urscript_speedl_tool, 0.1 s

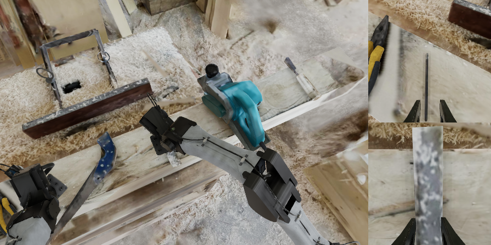R -63 779 323, -18 92 34, 90 2 43, 34. L -426 752 155, -51 77 38, 60 0 80, 27. Camera 806, 0 89 45, 100 0 0

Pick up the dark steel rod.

speedl(in_tool([-0.004, 0.000, 0.003, 0.00, 0.00, 0.00]), a=5) # right
rq_move(255) # right
speedl(in_tool([0.003, 0.007, -0.003, 0.00, 0.00, 0.00]), a=5) # left
rq_move(183) # left
